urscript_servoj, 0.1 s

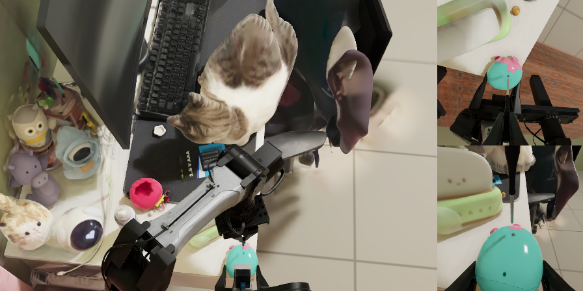R joints 92 115 33 -32 70 114, 154 -54 14, 94 -11 -32, -12 -99 0, 69. L joints -49 114 98 -81 13 -56, 202 -58 123, -24 -5 -97, 13 -99 2, 8. Camera -115 27 1219, 43 -5 -90, -11 -99 0
servoj([1.5976, 2.0028, 0.5801, -0.5594, 1.2227, 1.9932]) # right
rq_move(69) # right
servoj([-0.8538, 1.9907, 1.7131, -1.4179, 0.2197, -0.9798]) # left
rq_move(232) # left

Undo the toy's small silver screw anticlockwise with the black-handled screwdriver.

rq_move(85) # right
servoj([-0.8052, 1.9148, 1.6303, -1.4226, 0.2157, -0.9214]) # left
rq_move(237) # left
